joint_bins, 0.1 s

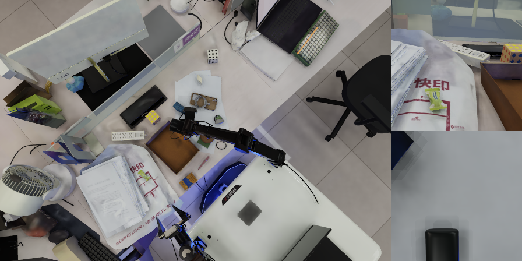R joints 26 140 120 -63 19 79, 468 -124 15, 20 -23 -95, -79 -61 -2, 33. L joints -3 1 1 -2 7 -3, 241 264 171, 98 -18 -5, -18 -98 6, 88. Camera 307 0 1279, 9 -10 -99, -73 -69 0

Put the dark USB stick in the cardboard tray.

128 128 129 127 128 128 57 128 128 128 128 128 128 255
